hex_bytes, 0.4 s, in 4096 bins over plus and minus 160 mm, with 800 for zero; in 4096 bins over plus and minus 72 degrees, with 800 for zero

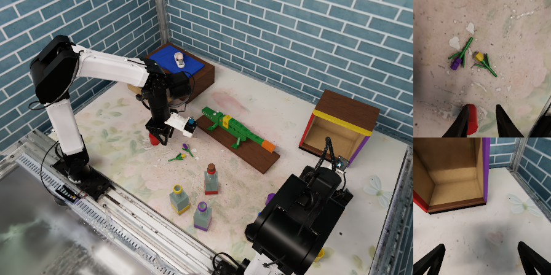R 354 735 417, 61 45 65, 73 1 -68, 94. L -134 744 583, 7 98 -17, -35 -14 -93, 35. Camera 817, 0 78 62, 100 0 0

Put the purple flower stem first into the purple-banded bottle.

8008008008008008000007B561A80E7BD93CAFC9D0
